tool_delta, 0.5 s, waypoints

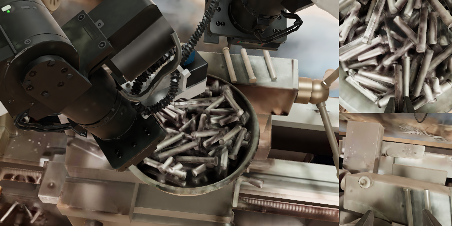R 78 437 429, -20 90 39, 98 20 3, 55. L -38 450 263, 31 93 19, 53 0 -85, 10. Camera 683, -1 83 56, 100 2 0

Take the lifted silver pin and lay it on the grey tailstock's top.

R490473467531508532501 L512492468490514477490
